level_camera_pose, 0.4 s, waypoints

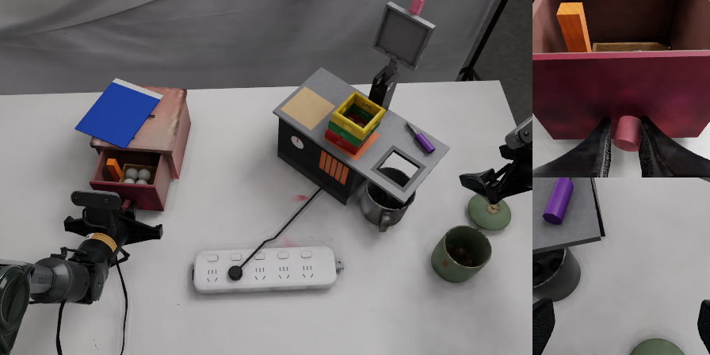R 373 695 434, -44 72 53, 80 5 60, 98. L -257 800 408, 7 55 83, 100 1 -9, 19. Camera 847, 0 86 51, 100 0 0
R593674359456572553580505560098 L436700352507555583600501491019

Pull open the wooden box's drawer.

R604687357467579552585502552100 L435700348507555583600501491000
